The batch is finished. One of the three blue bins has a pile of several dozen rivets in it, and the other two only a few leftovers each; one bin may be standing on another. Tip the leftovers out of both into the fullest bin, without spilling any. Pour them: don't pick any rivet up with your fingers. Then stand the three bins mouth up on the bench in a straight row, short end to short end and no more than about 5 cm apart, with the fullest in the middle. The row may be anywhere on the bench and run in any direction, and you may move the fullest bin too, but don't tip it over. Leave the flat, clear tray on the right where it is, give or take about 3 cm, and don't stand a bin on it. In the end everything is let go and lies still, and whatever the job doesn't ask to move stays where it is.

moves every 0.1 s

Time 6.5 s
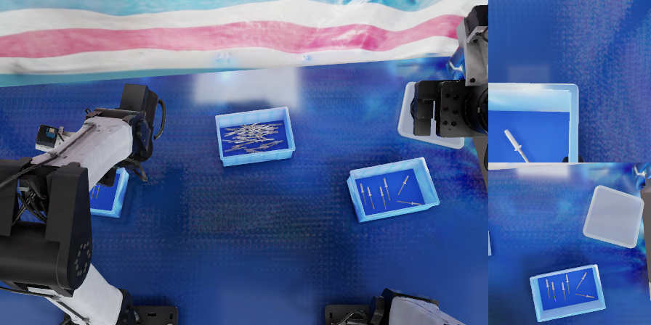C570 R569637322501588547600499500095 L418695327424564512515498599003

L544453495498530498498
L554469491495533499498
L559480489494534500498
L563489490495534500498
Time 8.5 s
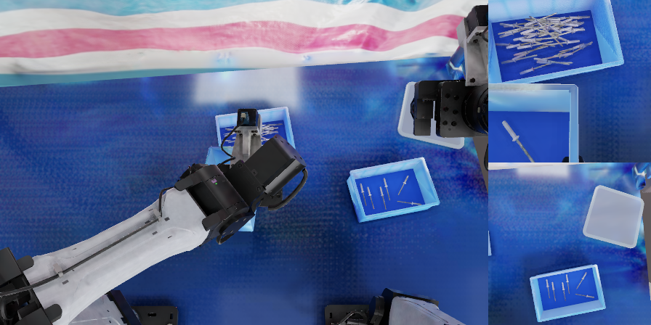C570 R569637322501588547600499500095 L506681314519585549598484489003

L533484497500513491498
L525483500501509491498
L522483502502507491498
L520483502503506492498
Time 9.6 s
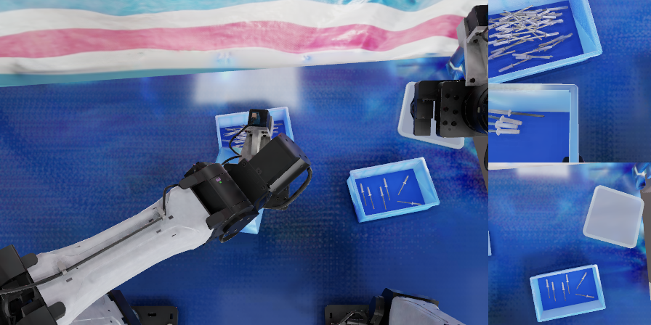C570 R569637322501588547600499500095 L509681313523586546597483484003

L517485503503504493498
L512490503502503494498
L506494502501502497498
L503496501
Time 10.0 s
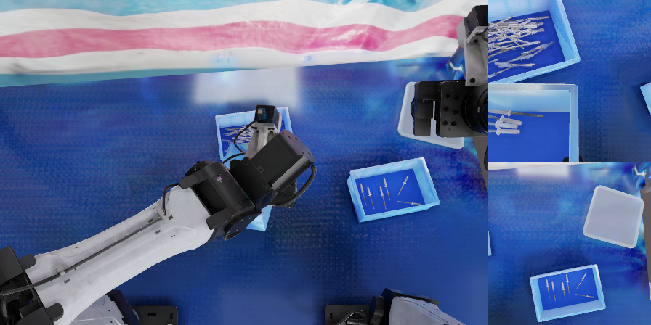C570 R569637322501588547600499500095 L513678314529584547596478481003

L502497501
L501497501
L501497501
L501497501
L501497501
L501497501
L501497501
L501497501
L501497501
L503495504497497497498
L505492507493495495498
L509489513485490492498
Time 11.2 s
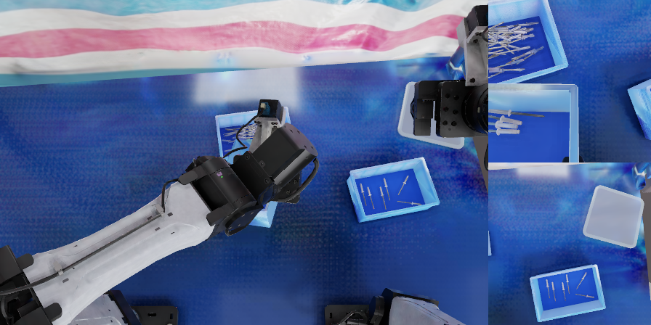C570 R569637322501588547600499500095 L515674316533583546594473481003

L508492516477486491498
L507497517471483489498
L506500514468483488498
L504502512466483487498
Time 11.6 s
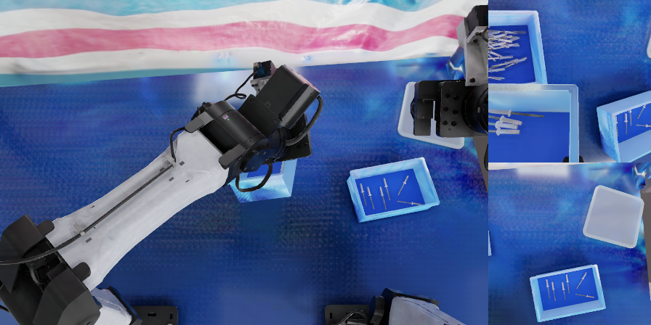C570 R569637322501588547600499500095 L519669326538586534591459503003

L505503511465483486498
L504505512464483484498
L504507512464484483498
L503511512464485482498
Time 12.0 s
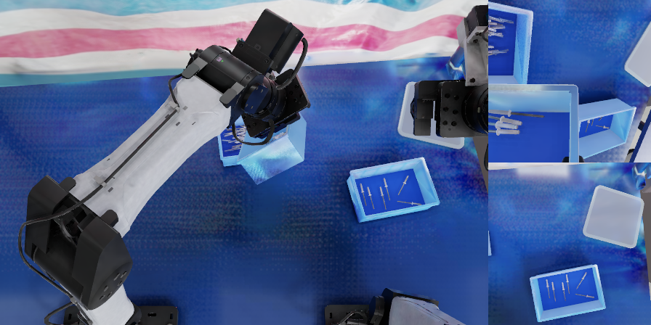C570 R569637322501588547600499500095 L521667336549586517580448530003

L503512512465485481498
L502513509466486480498
L501513508468487480498
L499512506470489480498
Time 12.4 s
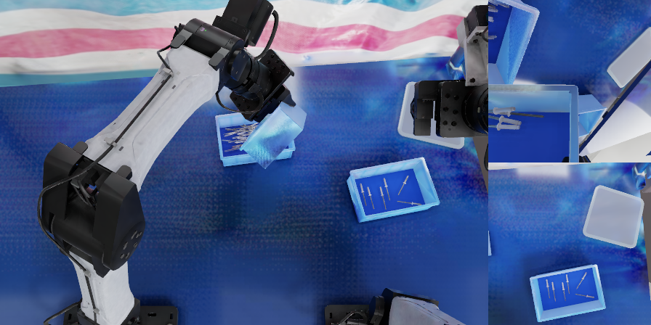C570 R569637322501588547600499500095 L520670342560580505566447553003

L498510507473490479498
L498506506475491479498
L497504504477491480498
L496506501476493481498
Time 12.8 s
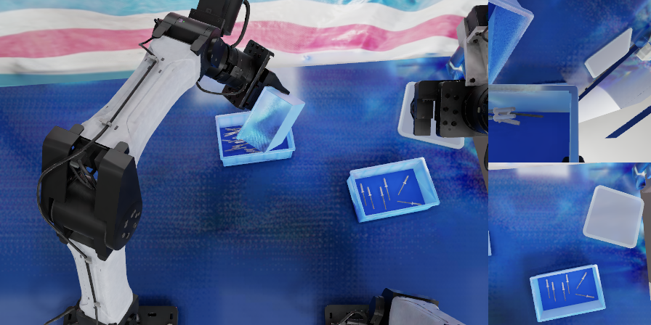C570 R569637322501588547600499500095 L517671348575566499548446570003

L495509499476494482498
L494509500476494481498
L493510499477495481498
L492508499477495481498
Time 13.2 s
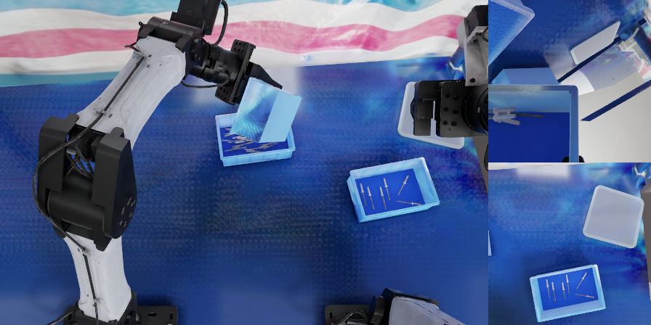C570 R569637322501588547600499500095 L514672351585553496534450580003

L493508499477496480498
L493508499478497480498
L493509498478497479498
L494508497480498482498
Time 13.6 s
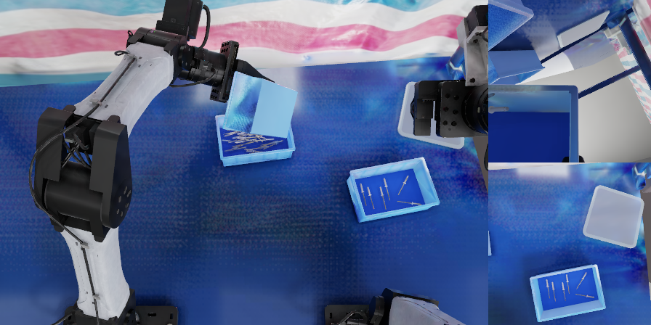C570 R569637322501588547600499500095 L512673353592539495524455586003

L495507496482499484498
L498504495486501488498
L499504493488502491498
L499505491489502494498
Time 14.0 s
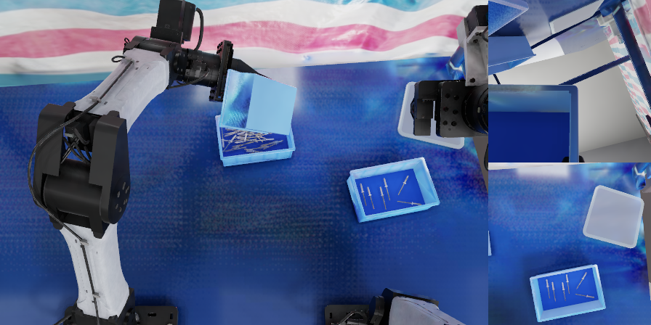C570 R569637322501588547600499500095 L511673355596529495518458589003

L499507491489501495498
L498508491489501496498
L498508491489501497498
L498507491489501497498
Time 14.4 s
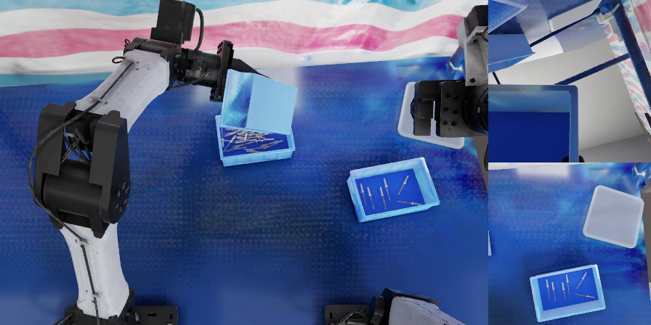C570 R569637322501588547600499500095 L511673355596528495517458589003

L498507491489501497498
L498507491489501497498
L498507491490501497498
L498507491490501497498
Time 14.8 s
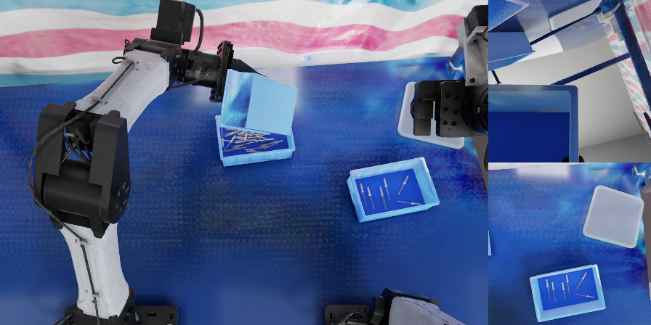C570 R569637322501588547600499500095 L511673354596527494517460590003

L498507492491501498498
L498507493492501498498
L498507494492501498498
L498507494493501498498
L498507494493501498498
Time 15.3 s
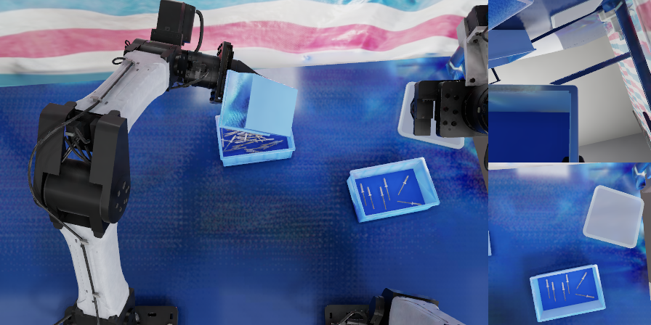C570 R569637322501588547600499500095 L511673354596527493517461590003

L498507494493501498498
L498507494493501498498
L498507494493501499498
L498507494493501499498
L498506494493501499498
L499504495494500499498
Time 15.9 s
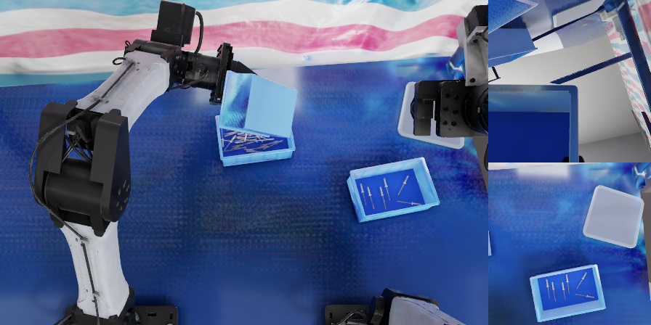C570 R569637322501588547600499500095 L511674354596526493517462591003

L499504496495500499498
L499504496496500499498
L499503496496501499498
L499503496496501499498
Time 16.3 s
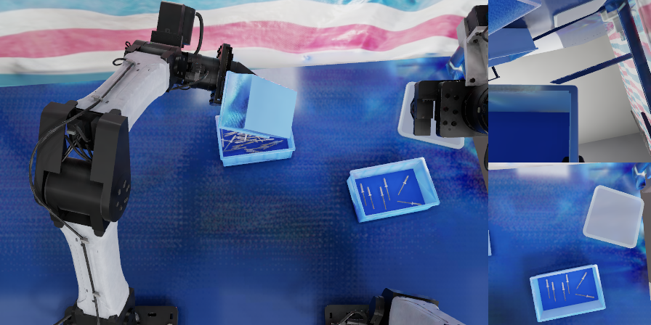C570 R569637322501588547600499500095 L511674353596526493517463591003

L499503496496501499498
L496495496502501499498
L494487496507502500498
L489481494518504501498
L485474493528506502498
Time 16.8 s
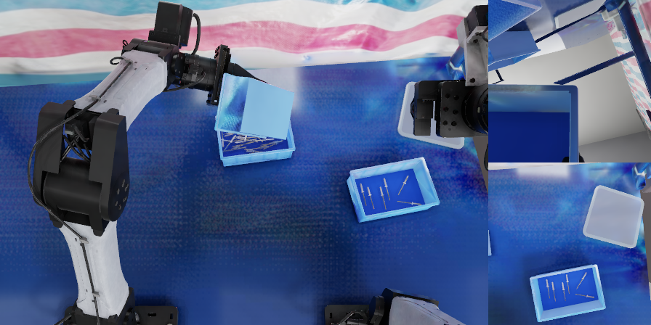C570 R569637322501588547600499500095 L509674353596527492519457588003

L483472491537508503498
L481471490543509504498
L481476487545510506498
L481481485546511507498
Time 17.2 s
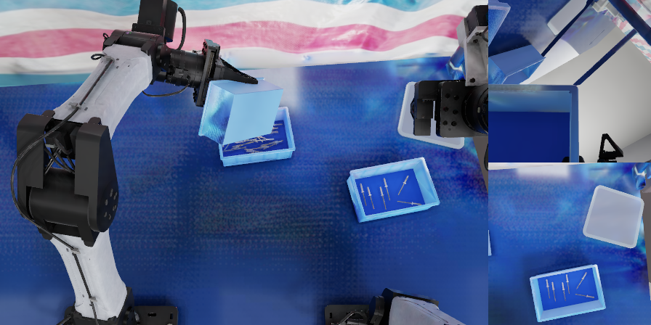C570 R569637322501588547600499500095 L504667351595531496526428564003

L482486483546513508498
L482491481545514508498
L481495480544515509498
L481498478543516509498
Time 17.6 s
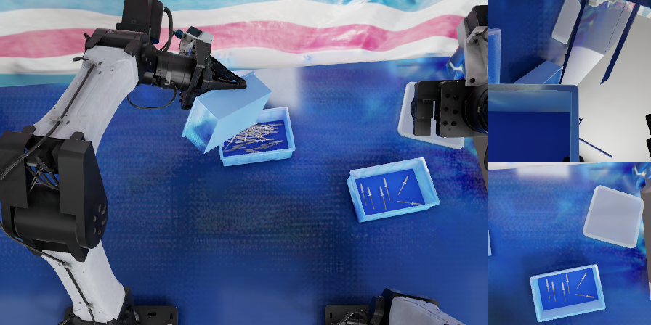C570 R569637322501588547600499500095 L499665348593538500537410525003

L480500477543517510498
L481501476544519510498
L480504475544520510498
L480507475544521510498
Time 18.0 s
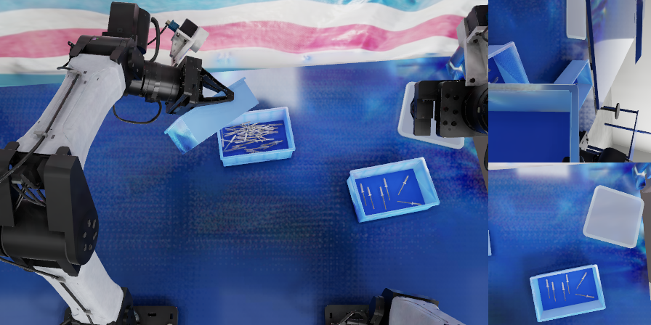C570 R569637322501588547600499500095 L493666342590545501544412481003

L478511475543521511498
L478513475543522511498
L477515476543523511498
L476516477543524512498
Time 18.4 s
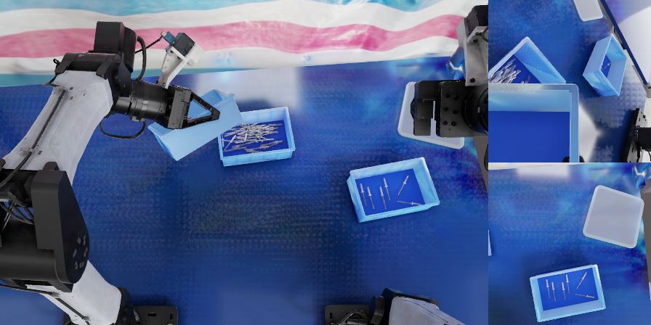C570 R569637322501588547600499500095 L487671336586551503543431442003

L475518478542524512498
L474520478542525512498
L473524479541526512498
L472527480541527513498
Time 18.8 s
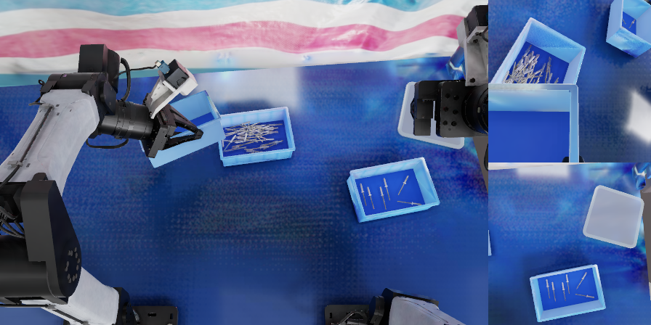C570 R569637322501588547600499500095 L479678330581558506533462414003

L475532484537525512498
L478535487533522511498
L486540491525517508498
L491543495518512506498
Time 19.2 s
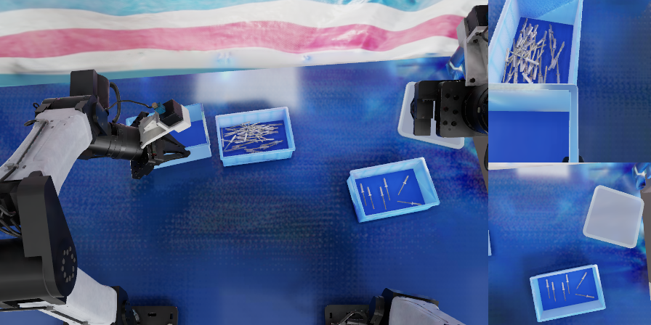C570 R569637322501588547600499500095 L473688326578562508520487403003

L496542499511508504498
L497540501507505503498
L497529501505503502498
L498520500504502502498
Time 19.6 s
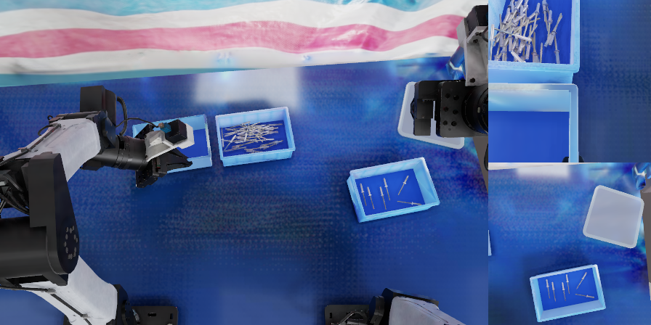C570 R569637322501588547600499500095 L472700326577563508514495401003

L498511499503501502498
L498507498
L499505496
L499505495
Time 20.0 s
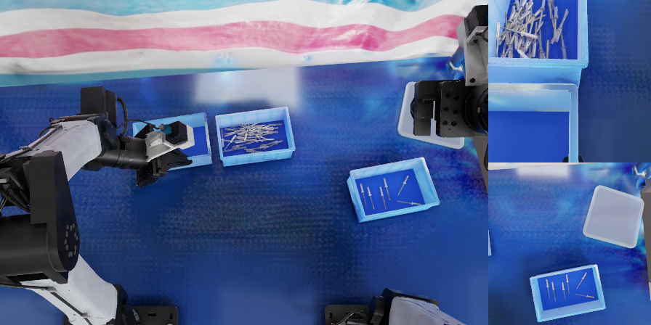C570 R569637322501588547600499500095 L472702328577563510514499401003

L499505494
L499505493
L499505493
L499505492497501501498
L499505492497501501498
L499505492497501501498
L499505492497501501498
L499505492497501501498
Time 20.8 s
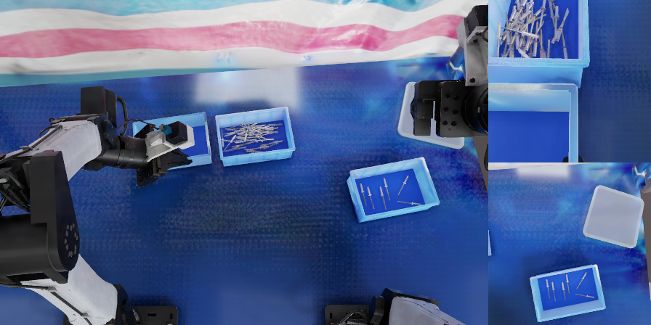C570 R569637322501588547600499500095 L472702328577564510514500401003

L500504493497501501498
L500503494
L500502495
L500501497
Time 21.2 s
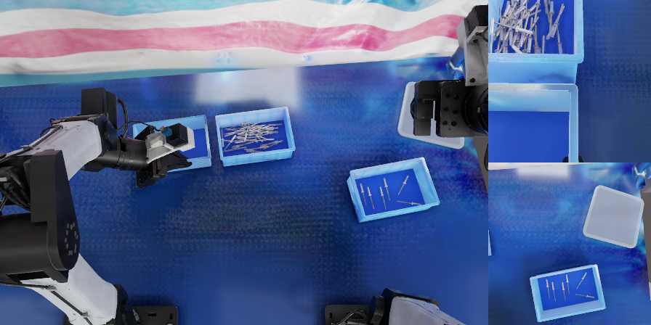C570 R569637322501588547600499500095 L472703327576564509513499401003

L500501497
L500501497
L500501497
L500501497
L500501497
L500501497
L500501498
L500501497
L500501497
R499507500501506500460 L500501498498499499540
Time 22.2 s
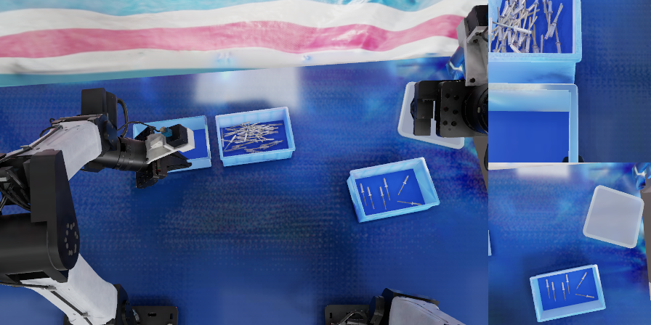C570 R569637322501588547600499500086 L472703326576564509513499401009

R498513501503511500460 L500502498498499499540
R496525502506522499475 L501492498499499500537
R497530504510531498500 L501482499499499500511
R499533506513539496500 L498465500500494501506
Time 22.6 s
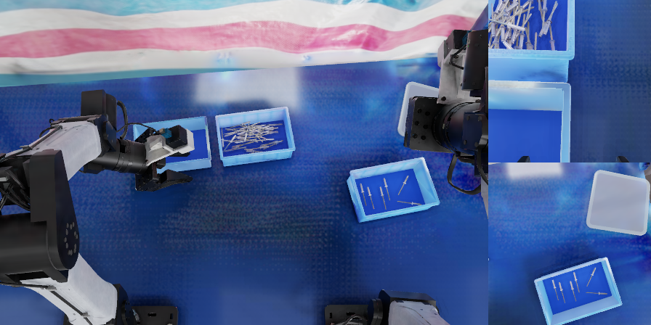C570 R565648320508588546599499485052 L472702325576564507513495401051

R504532510516545495500 L496448503501490502500
R507531513517548494500 L486436506502479505500
R509530513518550493500 L477435506500471507500
R509528511518550492500 L468440503496463509500
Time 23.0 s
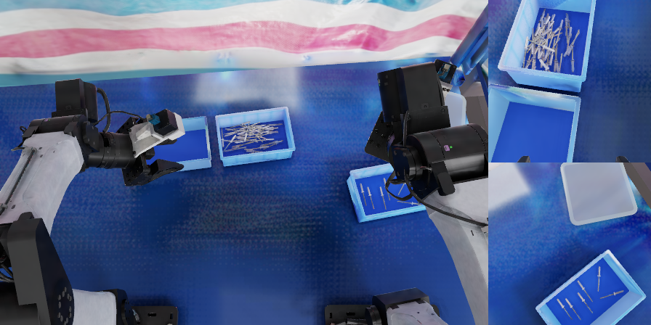C570 R562660321527584546589496455052 L469686325572567520527500404051

R509529509517549491500 L463445501493459509500
R509530506516547489500 L460447501491456509500
R509529503515545488500 L458445502492455509500
R509528501514543487500 L456445502491454508500
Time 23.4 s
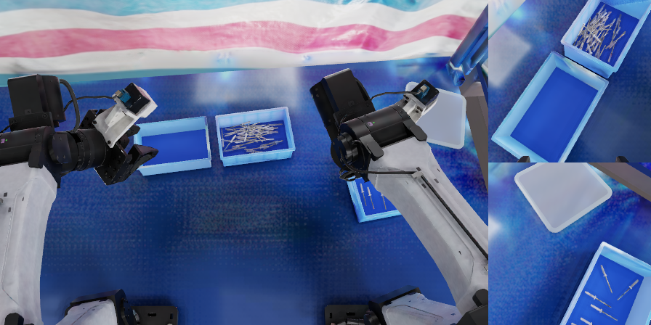C570 R560674324554577534559495419052 L457668325550575542565499424051

R510528498512542487500 L455445500491453507500
R514525497511537487500 L454446499490453506500
R516522499510531488500 L454446496490453506500
R518516498508522489500 L454446495491454506500
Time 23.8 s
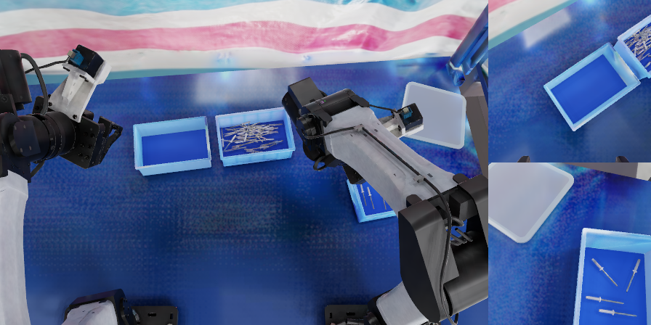C570 R561687324568571517527497404052 L445650325525582551590499457051

R519511498506514491500 L455450494490454505500
R516501499504508492500 L461462494491461503500
R514497498502504493500 L468471493492467502500
R511496497500501493500 L479483493495478502500
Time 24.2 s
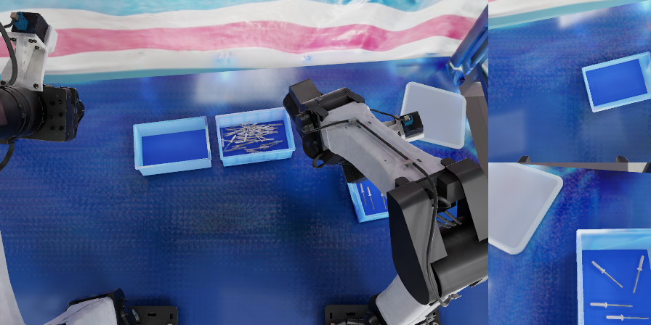C570 R563690325570570515519502402052 L435639325505588547599499490051

R510497496499500493500 L487489495498486502500
R511497495498500492500 L492492498501491502500
R511496495497500492500 L494491501503494502500
R510495495498500492500 L494489504505495502500
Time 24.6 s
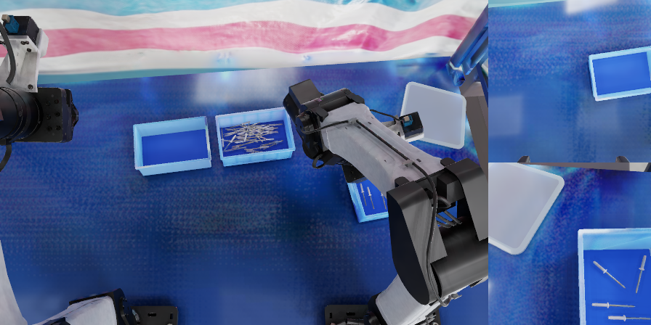C570 R563690325570569515519502402052 L433639322503591542600499496051

R510496495497500493500 L495489506506496503500
R510496495497500493500 L495488507506497503500
R510496495497500493500 L495488507506497503500
R510496495497500493500 L495488507507497503500
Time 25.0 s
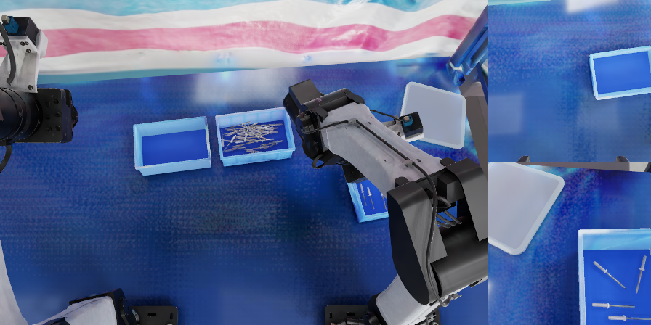C570 R563690325571569515519503402052 L433640322502591542600499497051

R510496495497500493500 L495488507507497503500
R510496495497500493500 L496488507507497502500
R509496495497500493500 L496488507507497502500
R507498494497500495500 L496488507507497502500
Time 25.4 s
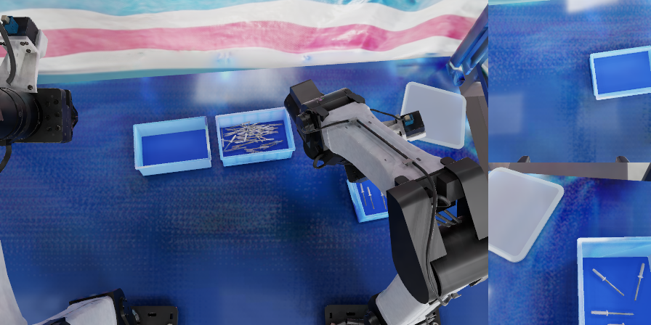C570 R564689325573567515519502402052 L433640322502591542600499497051

R505499495497500496500 L496488507507497502500
R503499496498500498500 L496488507507497502500
R503499496 L496488507506498503500
R502500496 L497489506506499502500
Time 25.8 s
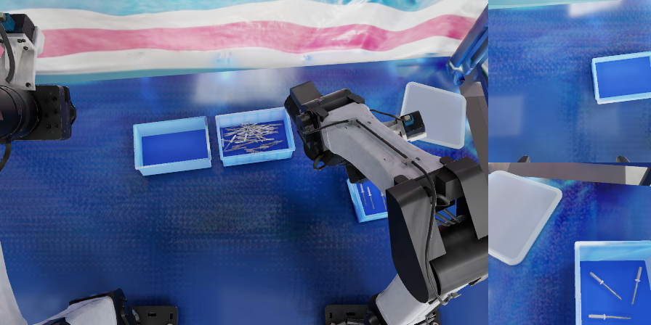C570 R565689325574566515519501402052 L433639323501590544600499499051

R502500496 L498491504504499502500
R502499497 L499494502503500501500
R502499497 L499495501
R502499497 L500495501
R502499497 L499495501
R502499497 L499495501
R501499497 L499495501
R501499498 L499495501
R503509502500499499500 L499495501
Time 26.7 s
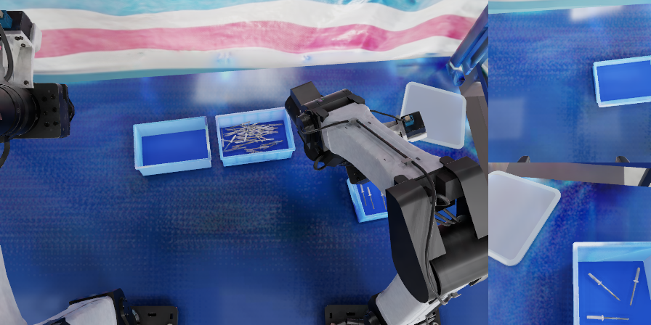C570 R565689324574566514519500402052 L432638323500589545600500500051

R505518506502498500500 L499495501
R510530506 L499496501
R513537508501498500500 L500497501
R513534508
